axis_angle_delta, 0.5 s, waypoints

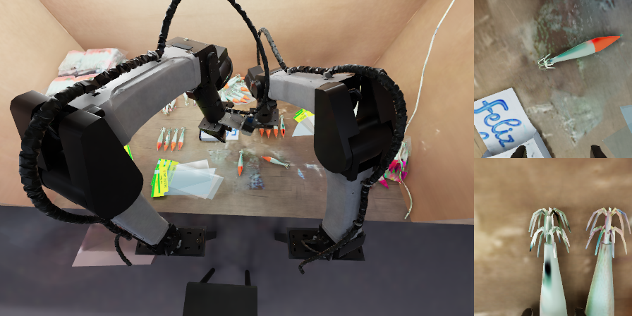R 399 -62 16, 11 -2 -99, -6 -100 1, 27. L 303 64 125, -9 -20 -98, -93 37 1, 42. Camera 29 6 568, 40 4 -91, 2 -100 -4

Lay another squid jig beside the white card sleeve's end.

right position: 0.2 0.1 0.5; gripper: 1.7
left gripper: 4.2
